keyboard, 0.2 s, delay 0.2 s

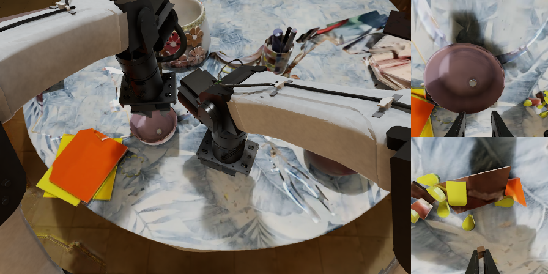R 36 522 198, 2 100 -3, 92 -3 -38, 7. L -110 469 305, 2 100 3, 100 -2 4, 28. Camera 556, -1 89 46, 100 1 0

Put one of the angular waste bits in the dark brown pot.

R> d24 r15 w3 x7 L> d12 r1 s6 e1 x1
